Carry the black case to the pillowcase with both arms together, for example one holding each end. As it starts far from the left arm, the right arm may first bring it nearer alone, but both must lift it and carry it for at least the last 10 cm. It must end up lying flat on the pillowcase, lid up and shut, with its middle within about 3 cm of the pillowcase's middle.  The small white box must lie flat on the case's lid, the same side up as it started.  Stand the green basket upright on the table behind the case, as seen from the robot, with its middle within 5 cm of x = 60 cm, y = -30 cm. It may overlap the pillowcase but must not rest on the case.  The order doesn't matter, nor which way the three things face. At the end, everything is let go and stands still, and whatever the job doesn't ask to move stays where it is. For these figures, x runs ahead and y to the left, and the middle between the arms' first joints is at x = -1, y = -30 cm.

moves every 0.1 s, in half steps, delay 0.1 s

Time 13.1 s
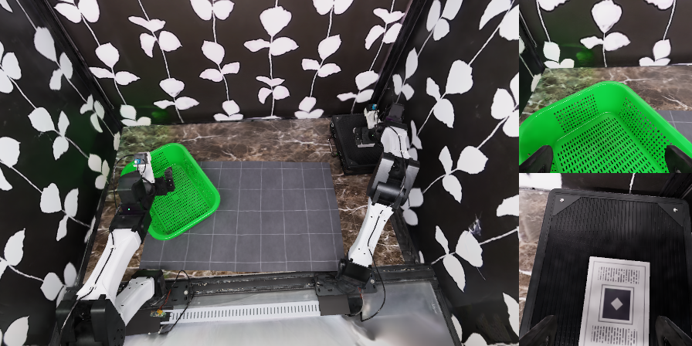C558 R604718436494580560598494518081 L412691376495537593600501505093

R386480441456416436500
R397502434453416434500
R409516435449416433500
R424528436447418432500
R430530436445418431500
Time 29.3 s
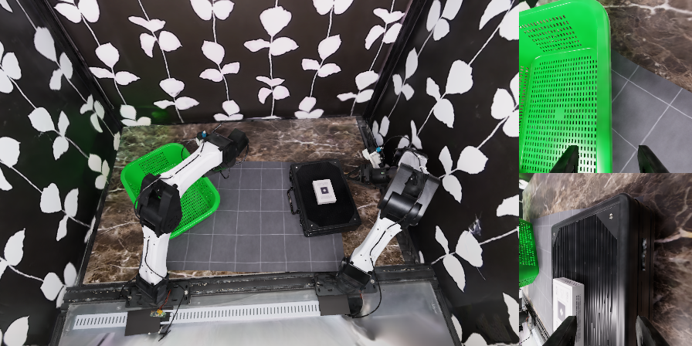C558 R582722384429564529569572509049 L447710391448577536578526557050

R499516508500502506500 L499504497
R500514506500502506500
R498510506
R499504504
hold
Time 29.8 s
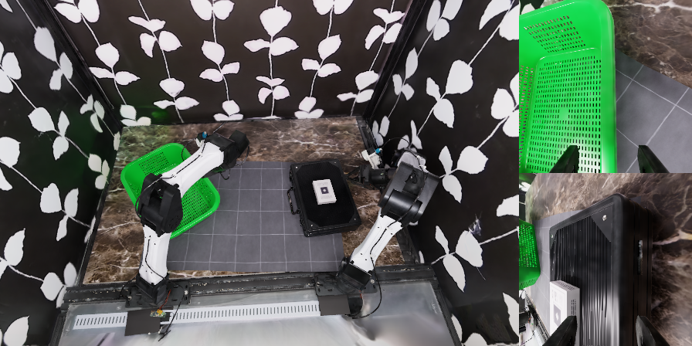C558 R582724385428562529567574509049 L447711391446576535577529557050

hold
hold
hold
L493510506500500500506
L487520510500500500506
L470542521
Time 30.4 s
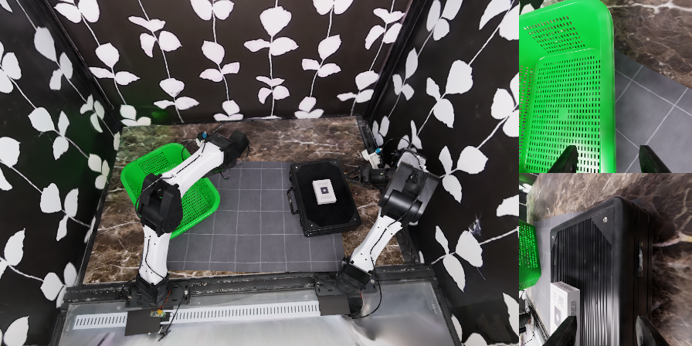C558 R582724386427562530567574509049 L447711391446576536577528557054

L455564528
L446568528
L452560531
L468550526
L477544521
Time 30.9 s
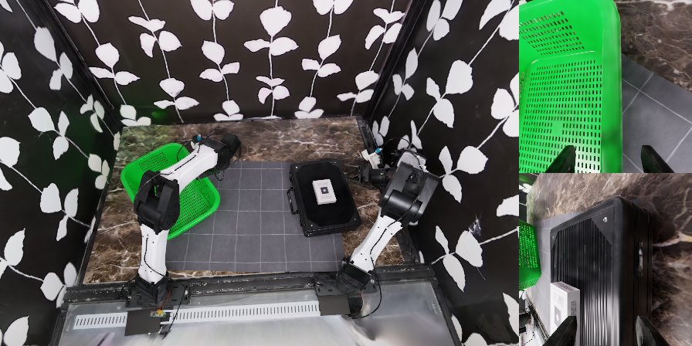C558 R582724386427562530567574509049 L440720395445576535576528558055

L483536515
L486528509
L485522505
L486520499
L487520495
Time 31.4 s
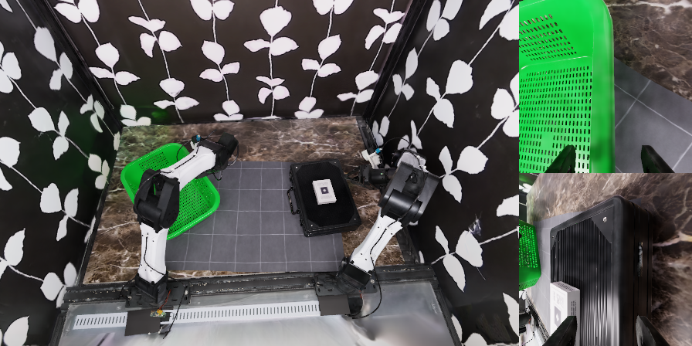C558 R582724386427562530567574509049 L439723398446575537577527558055

L487520495494502500500
L487518495494500500500
L487518495494500500500
L491514496
L497510497
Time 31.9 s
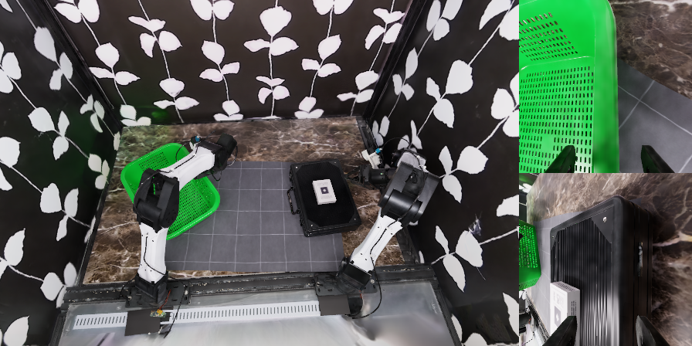C558 R582724385427562530567574509049 L437724398445576536577528557055

L501506496
L503504497
L503504499
hold
hold
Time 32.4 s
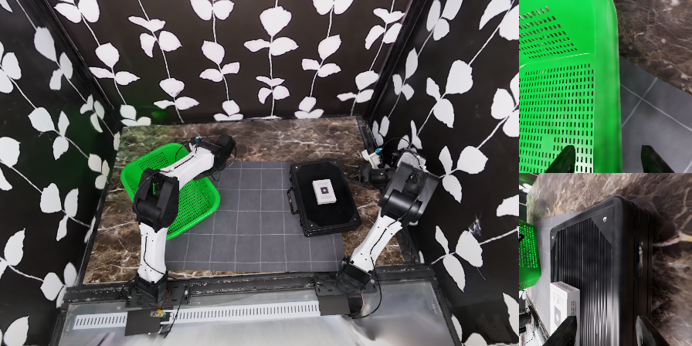C558 R582724385427562530567574509049 L437725397446577535577528557055

hold
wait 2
L500498500500500500460
L500498500500500500460
L500498500500500500463
L500498500502500501482
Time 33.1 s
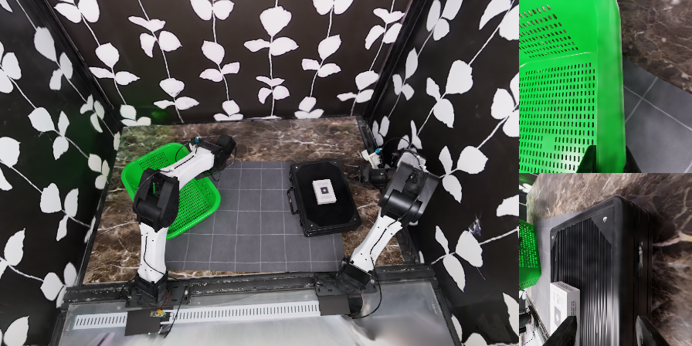C558 R582724385427562530567574509049 L437725397446577535577529557018

L500498500502500501482
L500498500500500500482
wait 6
L501484503
L503468503
L508432507
L513398511502502501490
L543388521500518504490
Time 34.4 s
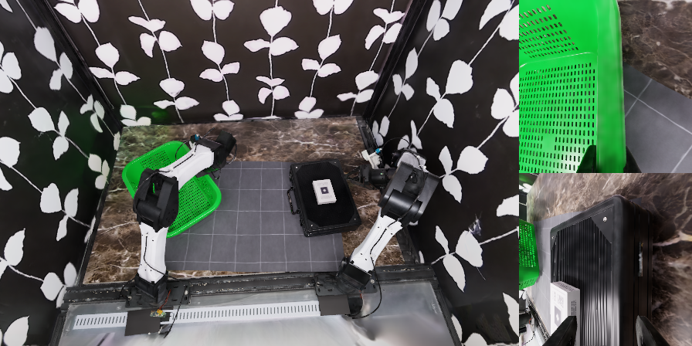C558 R582724385427562529567574508049 L438721399448578536578526557018

L575398523499536508490
L607436518494558510490
L621466515490572513490
L609482508493578512490
L596482512499580508490
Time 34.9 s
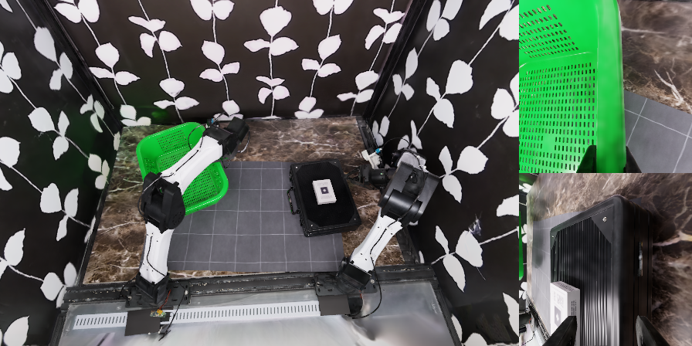C558 R582724385427562529567574508049 L456707403460578548590525535018

L579480507504582506490
L573462500508586501490
L569438503515588495490
L572426509521588491490
L567430511521588489490
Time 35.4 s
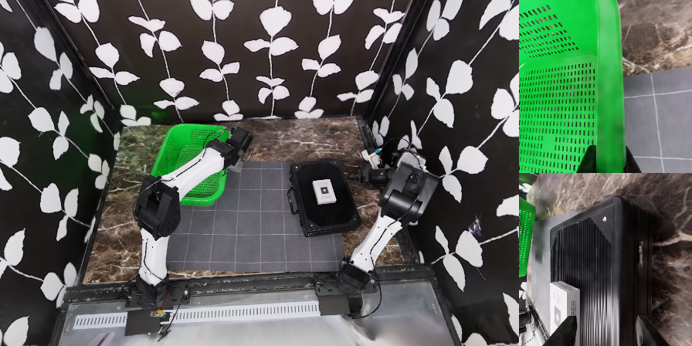C558 R582724385427562529567574508049 L468714400483582554595529486018

L562440511519588490490
L553444514519588490490
L542442519520588488490
L534438522522588487490
L536434525523590485490
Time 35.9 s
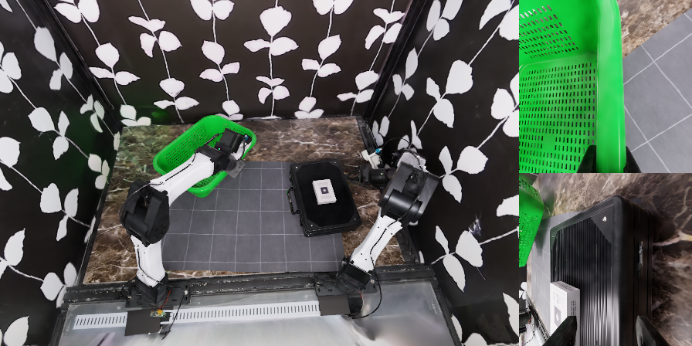C558 R582724385427562529567574508049 L475715398514585551576523440018

L542436531525592484490
L546440535525594484490
L559454557524594483490
L567476575522596483490
L565504570518584486490
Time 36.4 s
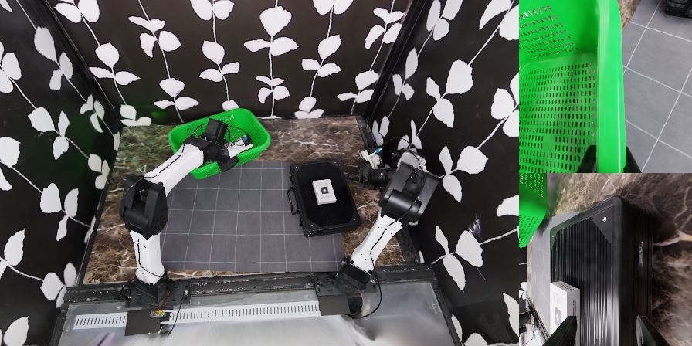C558 R582724385427562529567574508049 L477714404542583538540520411018

L556520554516572487490
L543518527515552489490
L535508516516536487490
L525510501511522489490
L521514502507516488490
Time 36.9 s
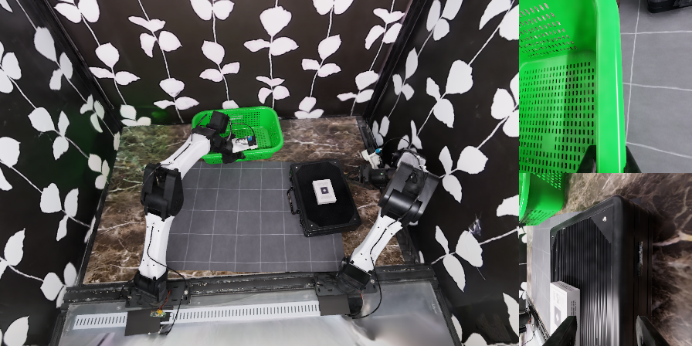C558 R582724385427562529567574508049 L483723413554580526511523403018

L518514503506512490490
L516514502504510489490
L517510500504508491490
L515506499501506492490
L514504497501506492490
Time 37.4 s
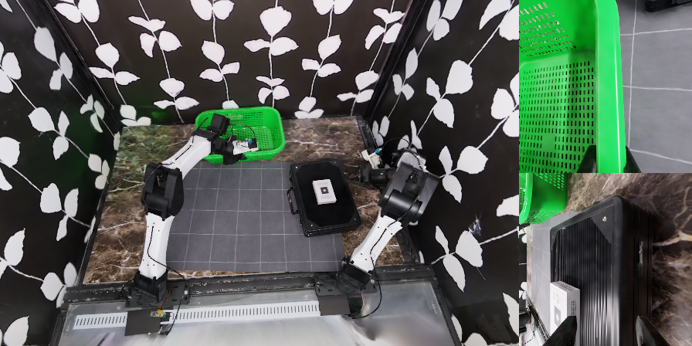C558 R582724385427562529567574508049 L484725413556579526508526404018

L511502498501506492490
L511502498499506491490
L512502496498506493490
L512502496498506493490
L512500496500506494490
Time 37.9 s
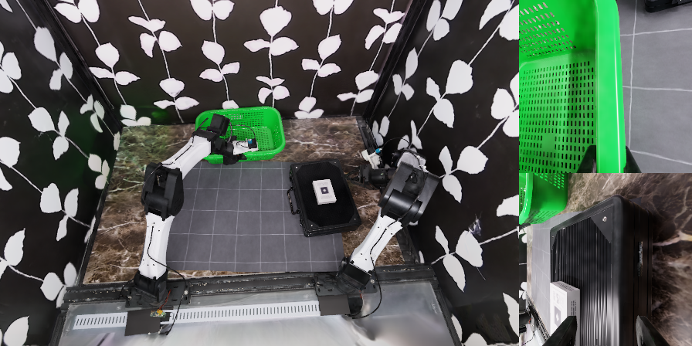C558 R582724385427562529567574508049 L484725413556578526508526404018

L510500497500504494490
L510500497500502494490
L507500498
L505500498
hold
